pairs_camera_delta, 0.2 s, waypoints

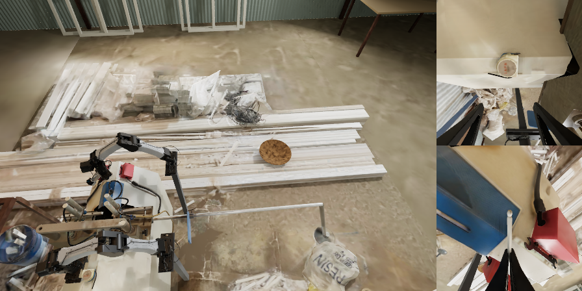R -788 233 1575, -8 62 78, -75 -55 36, 4. L -694 645 1146, 4 63 78, -7 -77 63, 81. Camera 1414, 0 -61 -79

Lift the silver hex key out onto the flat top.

R: position x=+15 y=+22 z=-36 rotation rx=+0.1 ry=-12.7 rz=-18.4 grip=-4 | L: position x=+7 y=-7 z=-12 rotation rx=+0.1 ry=-0.6 rz=-0.3 grip=+1
